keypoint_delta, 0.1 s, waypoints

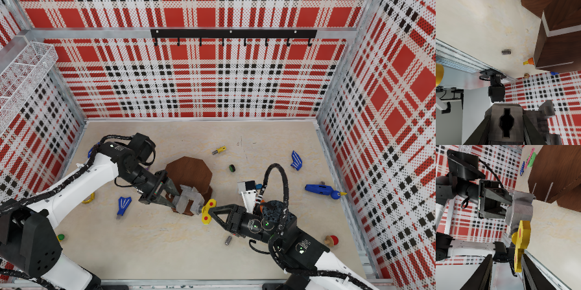R -4 643 290, -89 22 41, 31 93 19, 33. L -125 690 350, 70 68 -22, 38 -10 92, 31. Camera 876, 0 77 64, 100 -1 0

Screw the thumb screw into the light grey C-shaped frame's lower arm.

R509505498499510500507516500 L501501499487504471510498527
